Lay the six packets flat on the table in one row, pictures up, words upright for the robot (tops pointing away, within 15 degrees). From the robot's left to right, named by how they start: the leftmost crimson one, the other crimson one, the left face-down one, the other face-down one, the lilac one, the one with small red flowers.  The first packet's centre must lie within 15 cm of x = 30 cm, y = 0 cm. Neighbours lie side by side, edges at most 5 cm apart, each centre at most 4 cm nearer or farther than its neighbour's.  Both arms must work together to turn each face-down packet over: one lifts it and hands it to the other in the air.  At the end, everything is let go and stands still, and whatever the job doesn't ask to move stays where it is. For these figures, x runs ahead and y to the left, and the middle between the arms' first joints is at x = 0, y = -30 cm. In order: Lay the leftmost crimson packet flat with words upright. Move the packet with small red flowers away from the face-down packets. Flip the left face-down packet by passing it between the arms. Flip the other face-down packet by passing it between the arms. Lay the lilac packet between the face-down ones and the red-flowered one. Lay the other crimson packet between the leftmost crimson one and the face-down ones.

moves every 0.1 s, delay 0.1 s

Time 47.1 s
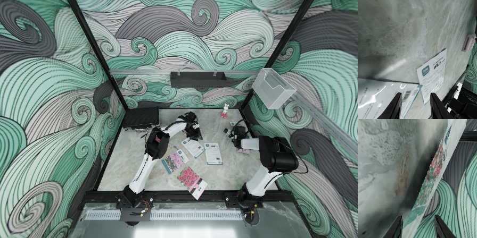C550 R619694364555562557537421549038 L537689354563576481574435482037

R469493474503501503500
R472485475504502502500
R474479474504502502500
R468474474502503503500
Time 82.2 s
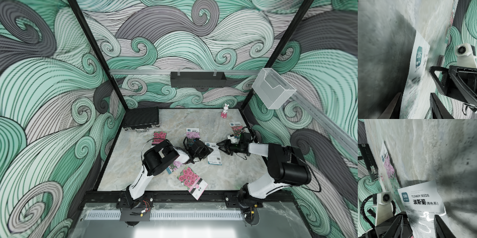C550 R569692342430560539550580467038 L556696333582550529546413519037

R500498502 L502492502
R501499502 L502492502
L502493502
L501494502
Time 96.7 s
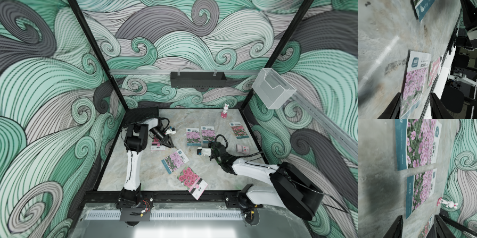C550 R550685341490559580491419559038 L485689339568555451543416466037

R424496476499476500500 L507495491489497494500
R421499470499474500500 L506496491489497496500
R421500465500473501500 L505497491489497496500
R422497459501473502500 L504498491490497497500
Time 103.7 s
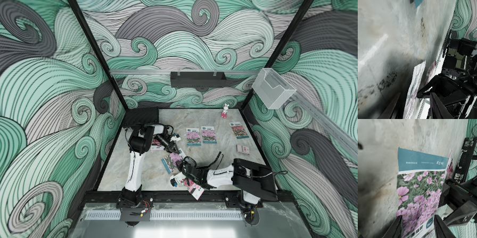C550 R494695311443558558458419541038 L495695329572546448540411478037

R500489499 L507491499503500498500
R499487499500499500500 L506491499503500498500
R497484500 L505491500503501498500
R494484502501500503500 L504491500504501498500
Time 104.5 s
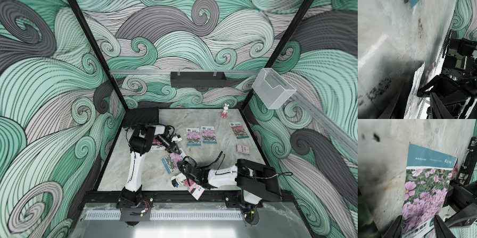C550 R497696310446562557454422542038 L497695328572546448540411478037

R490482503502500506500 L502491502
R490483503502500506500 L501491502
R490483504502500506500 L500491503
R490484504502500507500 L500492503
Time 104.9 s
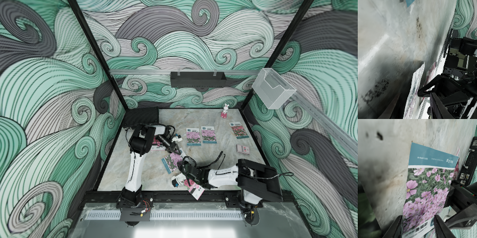C550 R497696310447563556453423543038 L497695327572547448540412476037

R490484503502500507500 L500492502
R489484503502500507500 L500494502
R489485503502500507500 L501495501
R490485504502500507500 L501496501
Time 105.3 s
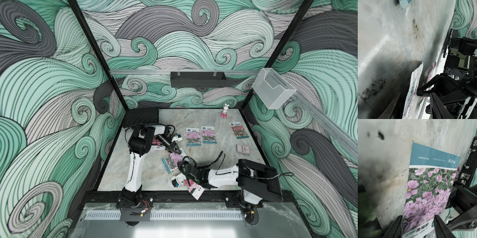C550 R497696310447564556453423543038 L497694328572547449540412474037

R490485504502500506500 L501497500
R490486504503500506500 L501497500
R492489503502500505500 L501497501
R496495502501500503500 L501498501
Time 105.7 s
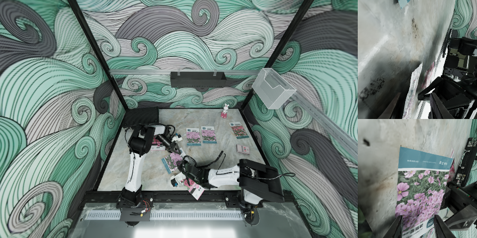C550 R496694310445562556455421542038 L497694328572547448540412475037

L501499501
hold
hold
R502501500
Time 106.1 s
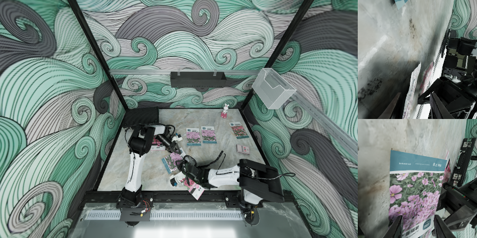C550 R494692311443559557458420542038 L497693328572546448539411476037

R502501500
R502502500
R502502500
R502501500
hold
R501502500
R501502500
R501502500
R501499499500500499535 L500499500500500500463
R501496499500500499535 L500497500500500500463
R502488498500500499519 L500490500500500500483
R504488495 L499485500498500500500
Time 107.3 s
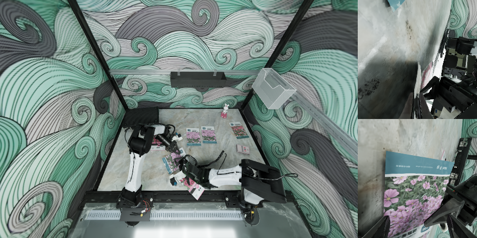C550 R494689311442558558459418541072 L498692328573544448537410475005

R506481496499502499500 L498475504497500500500
R505471498499504503500 L498463508495500498500
R506464505499508508500 L495458522497498506497
R507462512499511511500 L491459534497496515497
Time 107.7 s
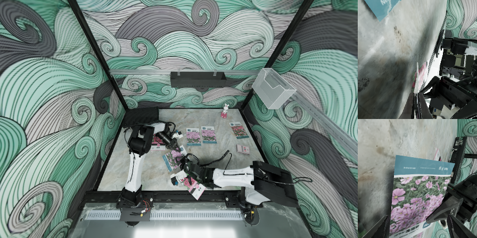C550 R496682311442557558462418542072 L499685331573544448536410475004

R510462521498516515500 L484466549501489528497
R512462529498519518500 L477476557502483538497
R513460534498521522500 L474486555502474542497
R514458535498522525500 L474492554503467542497
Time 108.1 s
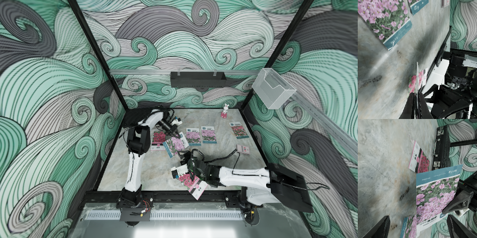C550 R499671316442549565481414547072 L497668349569562462553421469004

R514456535499522528500 L484498547504460537497
R515454534500521530500 L494495546510455532497
R517455533501521532500 L506484545515451522497
R519457532502520533500 L515470544521449513497
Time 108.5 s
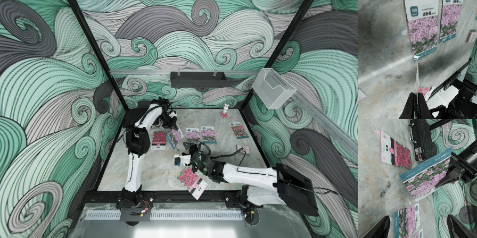C550 R504661327447537576511414550072 L494665361553584486583446489004

R522461530502519533500 L518458545524447502497
R525466528503519532500 L516453548525445495497
R525472523502516529500 L513454546523450489497
R524474519503514527500 L511455543521456486497
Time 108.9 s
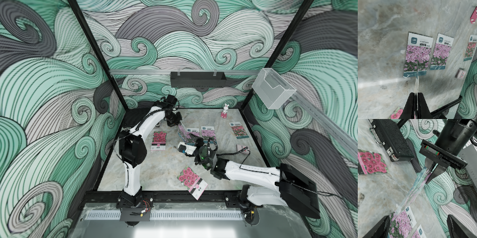C550 R511651336454521586544421543072 L501654366546586522585450517004

R519478513503511522500 L506466535516467488497
R516481509503509518500 L501475529513476491497
R510487505502506512500 L499484523510484495497
R507492503501504508500 L497489518508489497497
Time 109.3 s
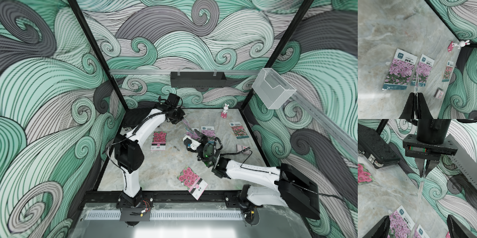C550 R515645340460512591562431536072 L504647372545579543573440533004

R505496502501503505500 L498490515508492498497
R504498501501502503500 L499490513508494499497
R504498501501502503500 L498491512507494499497
R503499501501502502500 L499490511507495499497
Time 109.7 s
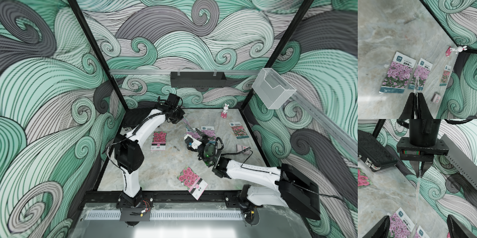C550 R516644341461509591565433535072 L503647374543577546571439535004

R503499501 L500491508506497499497
L500494505504498499497
L501497503
hold
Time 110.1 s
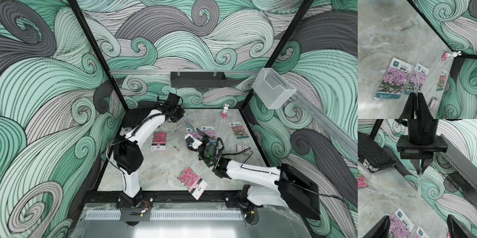C550 R517643341462508592567434534072 L503644376542574552569437534004

hold
L501502499
L501502499
L501502499
L500502499
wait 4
R494502513499500499478
R489503527499500500478
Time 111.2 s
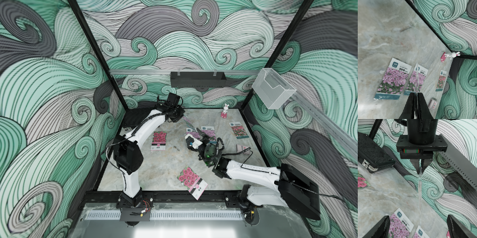C550 R517643341462508592567434533068 L503644376542574553569436534004

R484502536500500500488
R480496536
R482490524502497503500
R485488515502496503500
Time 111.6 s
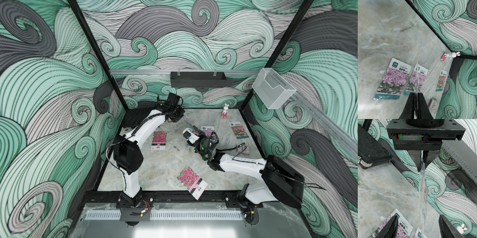C550 R516648351466511593567433532051 L503644376542574553569436534004

R488489507502496502500
R490491504502497502500
R491493503502497501500
R492493502
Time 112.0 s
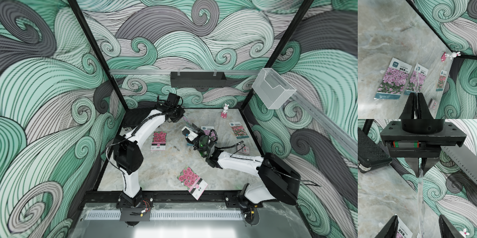C550 R514646354464510593567434533051 L503644376542574552569436534004

R493493502
R493493502
R494494502
R496496502
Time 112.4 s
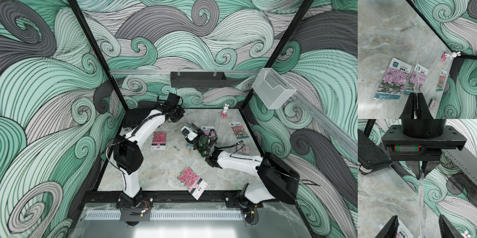C550 R513645354463509592567434533051 L503644376542574552569436534004

R498498501
hold
hold
hold
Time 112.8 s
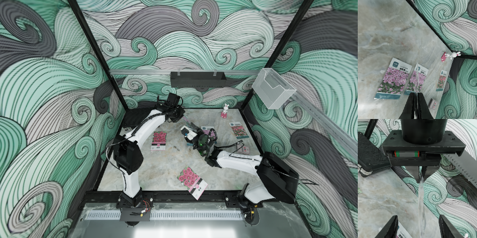C550 R512644354462508592567434533051 L503644376542574552569436534004

R501500500499501500460
R501500500499501500460
R501501500499501500468
R501502500499500500489
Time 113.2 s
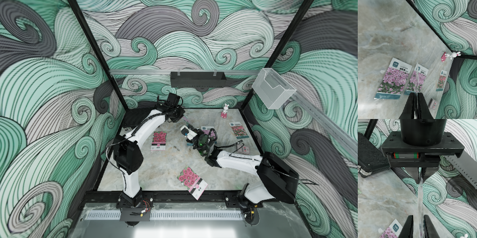C550 R512644355462508592568434533009 L503644376542574552569436534004

R500503499
R500503499
R501503499
R501503499
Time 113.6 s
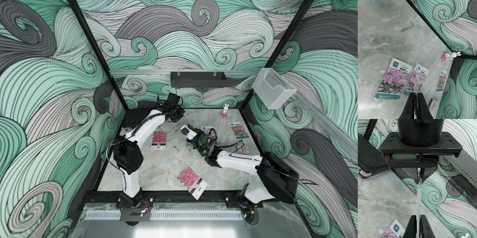C550 R512644355462508592568435533004 L503644376542574552569437535004

R501503499
R501503499
R501503499
R501503499
R501503499
R501503500
R501503499
R501503499
R501503499
R501503499
R501503499
R500502499
R501502500 L500500500500501500535
R501502500 L500499500500501500535
L497494496500500500524
R499492501502500504497 L495489492
R504491505503501503497 L491480484500501501500
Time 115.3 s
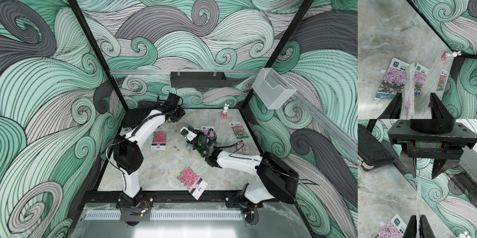C550 R513647354463512592564432535004 L503645376542575552570437534037

R509494509503502500497 L488471477502502502500
R529504519504504492497 L494467467506508506500
R544515527504505485497 L502468460509513510500
R562525531503506478497 L515484453512520517500
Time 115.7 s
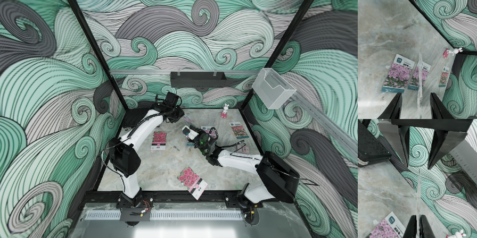C550 R516648357465513593563430533004 L501641372541576550572439533037

R568528531503506474497 L523499450514525524500
R570530525502504472497 L523508450516528528500
R571531520501502471497 L519507454518529529500
R571533513499501470497 L514503457521529529500
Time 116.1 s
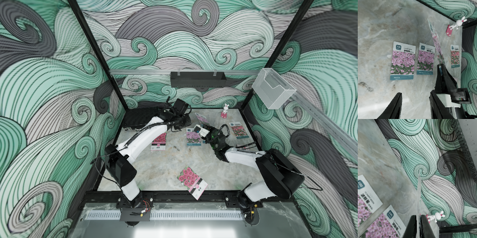C550 R541658367480521596547416528004 L510640355541578547587451505037

R572534508498500470497 L510499458523529528500
R570535500496499471497 L507497457524530528500
R569535495495498472497 L506496459524530527500
R555537492496497477497 L504499462525530526500
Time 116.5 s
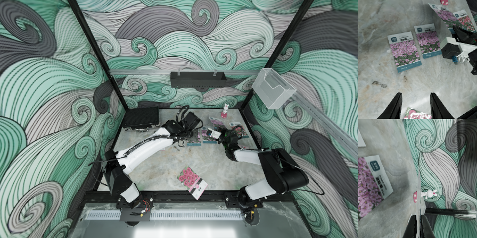C550 R573671369496532595520407532004 L517644336535581547591483462037

R541538492497495481497 L503504463525529526500
R519535496499494487497 L501514464526529526500
R504527499502494492497 L502519466526529524500
R496511504505495496497 L499526468527529523500
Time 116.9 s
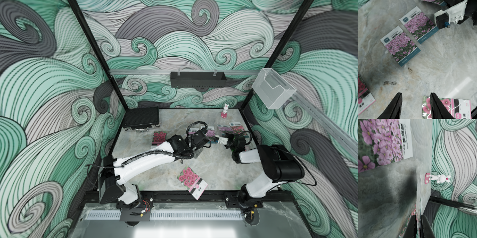C550 R588686365502541591503409541004 L519651320531581551571516432037

R496501505506497499497 L498527470528529521500
R497494506506498500497 L494527471528529519500
R497494504505498500497 L493524471529529518500
R497498503503499500497 L489522473529529517500
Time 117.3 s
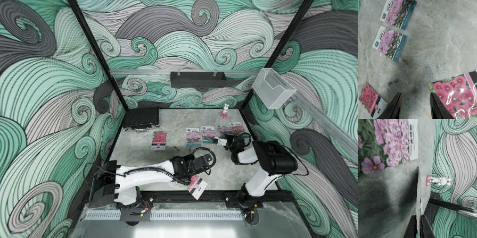C550 R587688365501539592500408539004 L517665307528578555539543419037

R498500502 L487520474530529516500
R498502501 L482520478530528515500
R498502501 L480519480529527515500
L482515486526522511500
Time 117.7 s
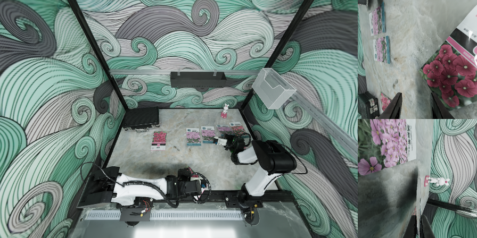C550 R587688366501537593499407537004 L508681294532571563491569428037

L486513491523518508500
L494506498517511502500
L501501502512505498500
L507493504508501494500
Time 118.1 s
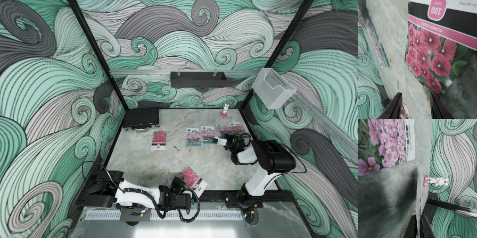C550 R587687366501536593499407536004 L501689289537564568466577446037

L507492504505499494500
L504493503504498496500
L502494503503498497500
L501495503503498497500
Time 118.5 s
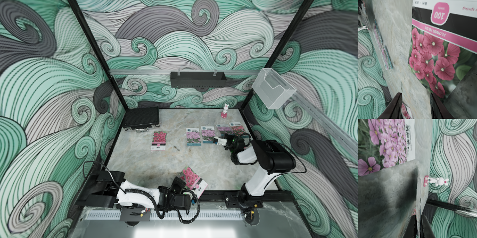C550 R587687366501536593499407536004 L503689289539561569467580449037

L501495503503498497500
L501496503502498497500
L500497502
hold
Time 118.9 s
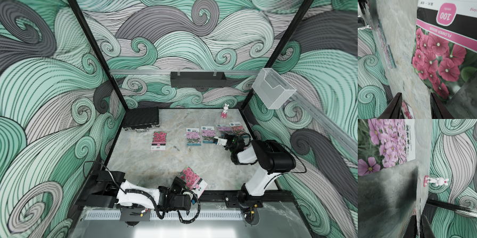C550 R587687366501536593499407536004 L503688290540558571469581450037

hold
hold
hold
hold
hold
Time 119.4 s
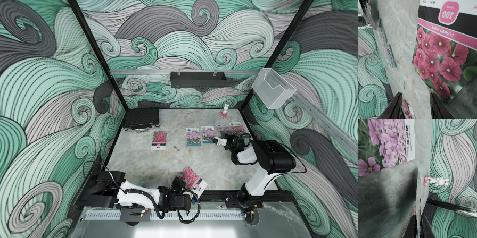C550 R587687366501536593499407536004 L503687290540558571470582451037

R500501500498500500535
R500502500497500500535
R500506502492500500525
R500507504487500500500
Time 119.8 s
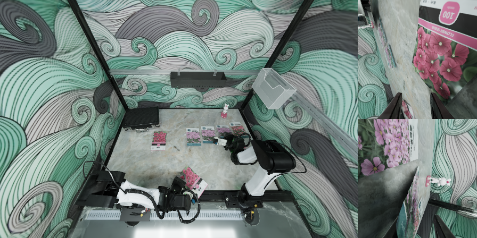C550 R587689366501539592499408539038 L503687290540558571470582451037

R501505503482500500500
R501505499479500500500
R501507484481500500500
R501512471483500500500
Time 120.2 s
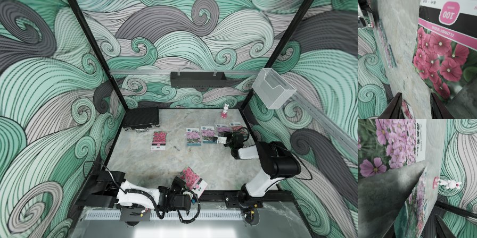C550 R587690367501551586499414551038 L503687290540558571470582451037

R501511459487500500500
R501507455492500500500
R500496457495499501500
R499486463497499501500
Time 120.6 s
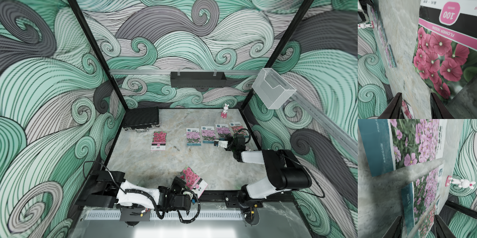C550 R587692356501561579500421561038 L503687290540558571470582451037

R489481471493497506500
R479484474487495510500
R461499472474492518500
R448506471464490524500
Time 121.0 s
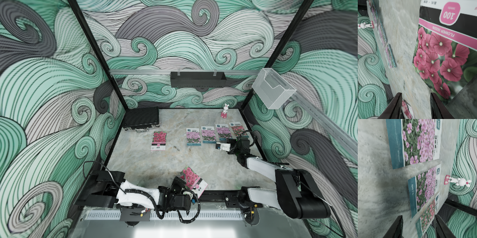C550 R584685348495564576502424564038 L503687290540558571470582451037

R441508462457491527500
R440509451451493528500
R442505438446496527500
R445497431443499525500
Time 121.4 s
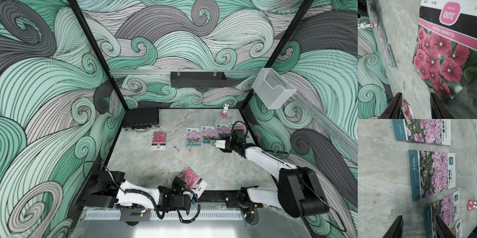C550 R569684345474580555509445583038 L503687290540558571470582451037

R449493428442502522500
R452492426441504520500
R457499426439507517500
R459503429439508514500
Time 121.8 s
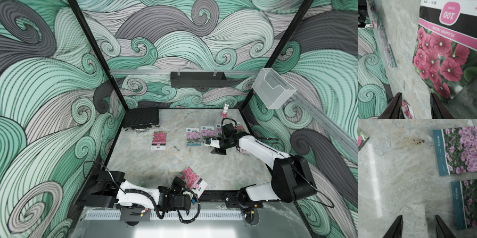C550 R551683329453588507515500599038 L503687290540558571470582451037

R462501435439510510500
R463497441441511507500
R465490448442513504500
R466486453443515501500
